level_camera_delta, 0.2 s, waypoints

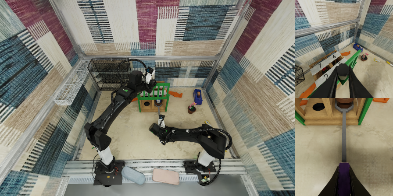R 85 846 393, 0 72 70, 100 0 0, 21. L 31 515 557, 65 35 67, 72 -1 -69, 22. Camera 897, -2 77 64, 100 2 0

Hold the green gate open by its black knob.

R499487500500500500479 L500500500500500499478
